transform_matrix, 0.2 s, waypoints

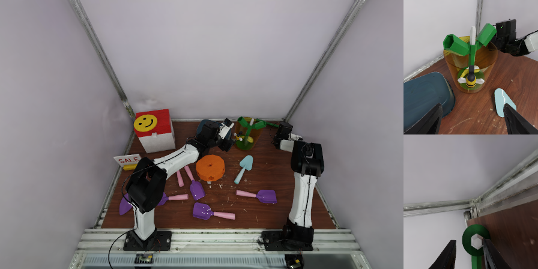R 618 -517 42, 69 -62 -36, -32 19 -93, 31. L 433 -78 203, 55 -73 -41, -79 -61 4, 79. Camera -49 63 800, 64 1 -77, 0 -100 -1
right matrix: -0.648 -0.319 0.691 0.618 -0.758 0.186 -0.625 -0.517 0.071 -0.929 -0.363 0.042; gripper: 0.031
left matrix: 0.280 -0.790 0.546 0.433 -0.300 -0.612 -0.732 -0.078 0.912 0.041 -0.408 0.203; gripper: 0.079

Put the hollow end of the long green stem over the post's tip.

right matrix: -0.630 -0.363 0.686 0.626 -0.770 0.178 -0.613 -0.523 0.101 -0.914 -0.392 0.026
left matrix: 0.286 -0.787 0.547 0.433 -0.303 -0.616 -0.728 -0.079 0.909 0.043 -0.414 0.203; gripper: 0.080
